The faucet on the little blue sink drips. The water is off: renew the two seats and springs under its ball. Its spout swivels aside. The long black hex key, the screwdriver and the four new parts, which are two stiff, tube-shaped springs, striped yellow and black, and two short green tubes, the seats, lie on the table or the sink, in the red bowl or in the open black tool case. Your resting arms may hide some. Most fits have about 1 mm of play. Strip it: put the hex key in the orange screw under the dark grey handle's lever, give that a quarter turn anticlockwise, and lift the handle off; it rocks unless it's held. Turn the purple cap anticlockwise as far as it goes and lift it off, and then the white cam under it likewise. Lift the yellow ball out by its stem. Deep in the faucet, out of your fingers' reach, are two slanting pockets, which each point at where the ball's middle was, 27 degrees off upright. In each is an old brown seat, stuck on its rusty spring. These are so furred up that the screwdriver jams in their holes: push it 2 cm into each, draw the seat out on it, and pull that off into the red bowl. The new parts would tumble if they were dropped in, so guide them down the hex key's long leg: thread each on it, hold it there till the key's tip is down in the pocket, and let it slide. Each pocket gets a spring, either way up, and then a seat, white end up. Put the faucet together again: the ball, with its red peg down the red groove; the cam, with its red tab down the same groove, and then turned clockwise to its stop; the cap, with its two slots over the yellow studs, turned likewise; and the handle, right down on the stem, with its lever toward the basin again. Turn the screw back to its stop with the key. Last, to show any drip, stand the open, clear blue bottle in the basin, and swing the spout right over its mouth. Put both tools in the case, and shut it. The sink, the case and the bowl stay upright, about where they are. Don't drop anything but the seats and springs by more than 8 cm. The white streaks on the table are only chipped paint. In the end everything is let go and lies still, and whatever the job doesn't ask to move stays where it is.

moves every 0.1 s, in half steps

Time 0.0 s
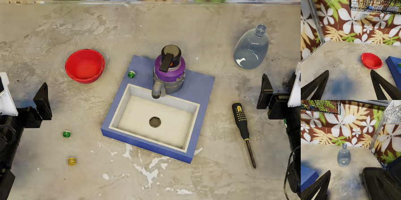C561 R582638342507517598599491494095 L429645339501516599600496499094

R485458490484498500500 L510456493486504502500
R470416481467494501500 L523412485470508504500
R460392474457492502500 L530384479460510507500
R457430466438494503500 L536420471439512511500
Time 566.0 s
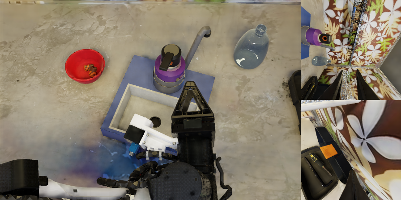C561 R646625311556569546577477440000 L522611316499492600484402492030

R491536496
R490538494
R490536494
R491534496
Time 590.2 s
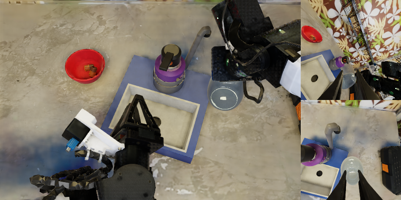C561 R547631342510587549599490497025 L496618313501503600550413502030

R408470447514500515500 L455528496493500543500
R399468449514500521500 L453528494494500545500
R389466450513498525500 L453526494493500543500
R376462456513496532500 L453526494493500543500
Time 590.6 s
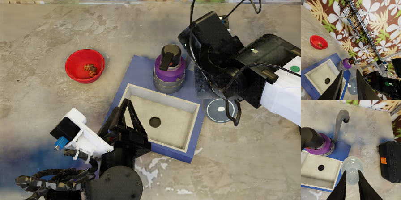C561 R540631332518585549598481497025 L489620312501506600564423504030

R363458461514496536500 L453528496494500545500
R355456470515498539500 L453530496492500546500
R383486483515500531500 L446532494491500550500
R429520493511508518500 L440532494490500555500
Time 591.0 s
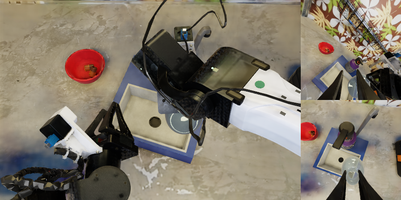C561 R520629325504586551600494502025 L483622312500509600577437506030

R465520501511508511500 L433536492492500560500
R482508509510506507500 L431538492490498563500
R489488511514504506500 L433540492489500565500
R493488510512504507500 L433538492489500565500
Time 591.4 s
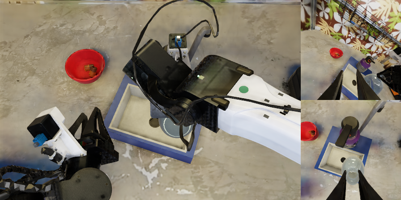C561 R517633325504586551600496499025 L473625311498512599590458507030

R493488510512502505500 L450532493491500550500
R493486510512500505500 L455532494492500546500
R493482510510500506500 L459530495493500543500
R494478510509500504500 L455530494493498543500
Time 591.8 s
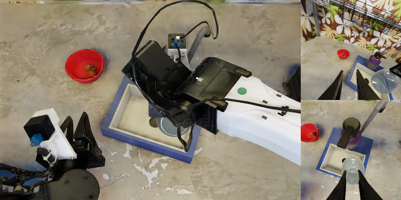C561 R516633326503585552600498498025 L466628310495515599597477508030

R498480509507500502500 L465522495495498533500
R500480506507500502500 L470520496495498528500
R498478507507500502500 L472522497495498526500
R498478507507498502500 L470522496495498526500
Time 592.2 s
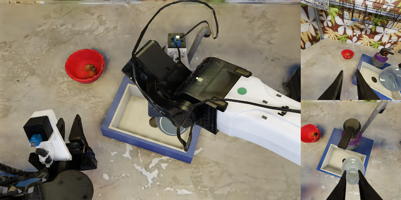C561 R516633326502585552600498498025 L463629310494516599599488508030

R498478507505498503500 L472518495496498524500
R498476509505498503500 L472518495496500524500
R498476509505498505500 L472520497496500524500
R498476509505498505500 L477518498498498521500
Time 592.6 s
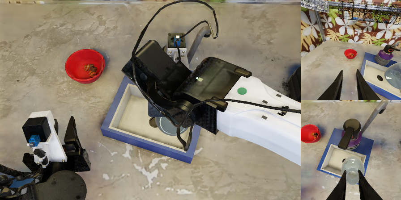C561 R516633326502585553600499498025 L460630309493516598600496508030

R498476507505498505500 L483516498498498515500
R498476507505498503500 L489512497499498511500
R500476506 L489512497498498509500
R500476506 L489510497498498507500
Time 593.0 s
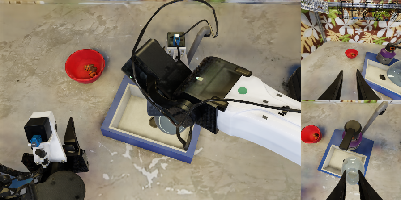C561 R515632326501585553600499499025 L459630309492517598600500508030

R499480504 L489510499500498506500
R501486502 L491508498
R502492499 L494506500
R502498499
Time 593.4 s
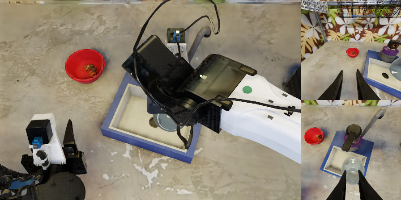C561 R515630327500584554600500500025 L458632309492517598600503508030

L498496501
L498496501
L498496501
hold
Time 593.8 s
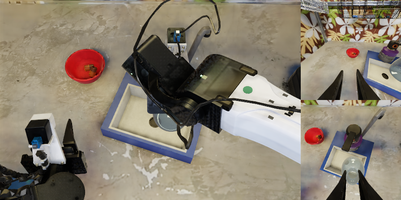C561 R515630327500584554600500500025 L458631309491517598600502508030

hold
hold
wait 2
R502518501
R502534501
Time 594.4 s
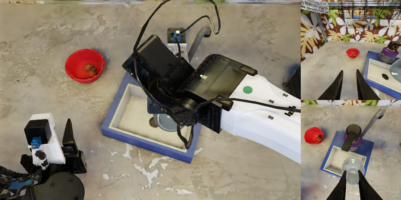C561 R515630327500584554600500500025 L458631309491517598600502509030

R502542501
R504546501
R501538504
R499532504
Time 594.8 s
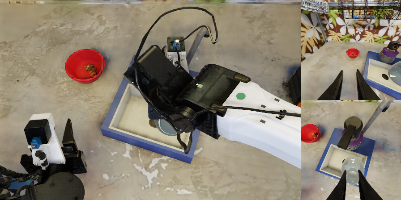C561 R516636326501584554600499500025 L458631309491517598600502509030

R499528504
R501528502
R501530502
R502532501
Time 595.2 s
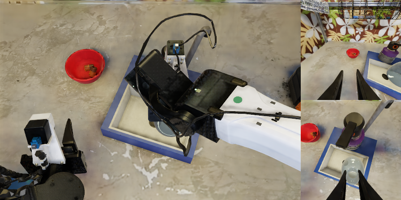C561 R516638327500584555600500500025 L458631309491517598600502509030

R502528501
R502524501
R502520501
R502516499
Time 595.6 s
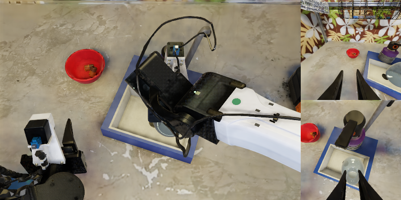C561 R515639327500583555600501500025 L458631309491517598600502509030

R504518499
R504516499
R502510499
R502508499
